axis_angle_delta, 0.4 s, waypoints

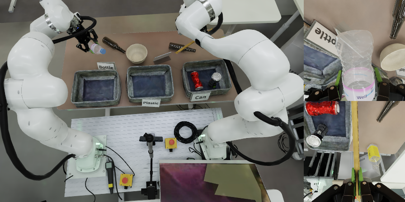R 492 -325 323, 7 -41 -91, 99 15 1, 7. L 545 303 195, -14 -38 -92, 79 -61 12, 55. Camera -158 6 1070, 36 -2 -93, -7 -100 0

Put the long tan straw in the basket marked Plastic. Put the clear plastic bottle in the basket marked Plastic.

right position: -7.0 11.6 -8.1; rotation: 0.98 0.10 -0.19 19.2; gripper: 0.8
left position: -6.8 -8.7 0.9; rotation: -0.39 0.30 0.87 26.8; gripper: 1.6
